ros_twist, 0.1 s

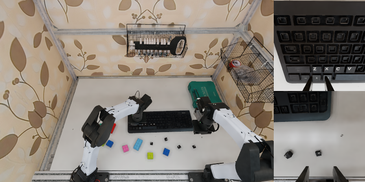R 220 -284 104, -1 0 -100, 0 -100 0, 36. L 307 59 44, 7 0 -100, 4 -100 0, 18. Camera -123 52 905, 63 1 -78, 0 -100 -1

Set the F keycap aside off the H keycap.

right_twist: {linear: {x: -0.056, y: 0.134, z: -0.003}, angular: {x: -0.01, y: 0.00, z: 0.59}}
right_gripper: {position: 0.036}
left_twist: {linear: {x: -0.038, y: 0.060, z: 0.085}, angular: {x: 0.02, y: 0.08, z: -0.06}}
left_gripper: {position: 0.036}
